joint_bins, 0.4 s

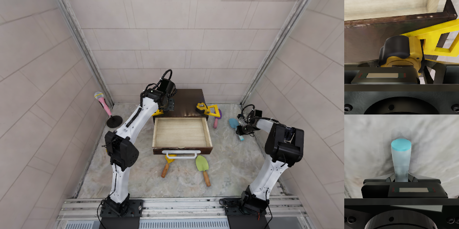R joints -21 121 81 -31 -11 -26, 440 -438 18, 35 5 -93, -12 99 1, 23. L joints -27 121 128 -62 -13 -18, 488 92 254, 60 -7 -80, 11 99 0, 69. Camera -51 60 811, 64 -1 -77, -1 -100 0

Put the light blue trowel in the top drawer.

127 112 146 91 128 123 0 128 128 129 127 128 128 236
